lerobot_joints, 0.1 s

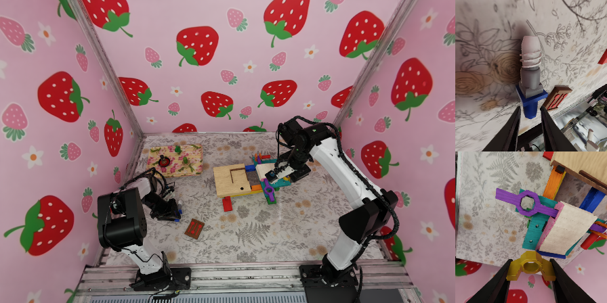R joints 25 102 110 -92 0 -94, 305 -168 235, 9 4 -100, 88 46 10, 57. L joints 14 99 53 -59 23 16, 224 292 32, -14 -45 -88, 5 -89 45, 32. Camera -107 71 893, 63 -1 -78, -2 -100 0
{"right_j1.pos": 24.6, "right_j2.pos": 102.3, "right_j3.pos": 109.9, "right_j4.pos": -92.0, "right_j5.pos": 0.4, "right_j6.pos": -93.6, "right_grip.pos": 60, "left_j1.pos": 13.8, "left_j2.pos": 99.2, "left_j3.pos": 53.2, "left_j4.pos": -59.3, "left_j5.pos": 23.5, "left_j6.pos": 15.9, "left_grip.pos": 34}

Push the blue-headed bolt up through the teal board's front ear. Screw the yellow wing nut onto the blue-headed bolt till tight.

{"right_j1.pos": 24.6, "right_j2.pos": 102.3, "right_j3.pos": 109.9, "right_j4.pos": -92.0, "right_j5.pos": 0.4, "right_j6.pos": -93.6, "right_grip.pos": 17, "left_j1.pos": 14.1, "left_j2.pos": 98.9, "left_j3.pos": 52.4, "left_j4.pos": -57.8, "left_j5.pos": 23.7, "left_j6.pos": 14.8, "left_grip.pos": 33}
